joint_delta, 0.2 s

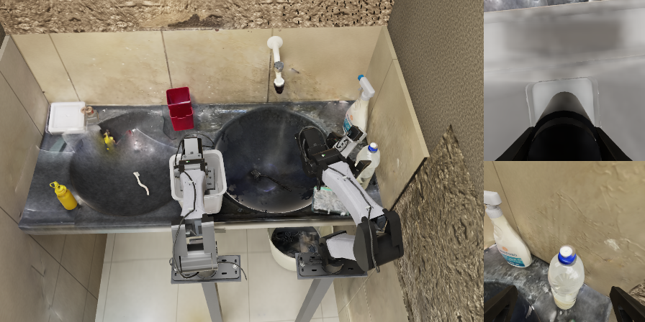R joints 19 63 51 -50 68 59, 255 -263 239, 47 -81 -34, -86 -51 3, 92. L joints 4 64 44 -46 2 3, 250 207 104, 39 0 -92, 2 -100 1, 58. Camera -437 95 1290, 54 -2 -84, -4 -100 0

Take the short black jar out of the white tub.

L500496542455500500494
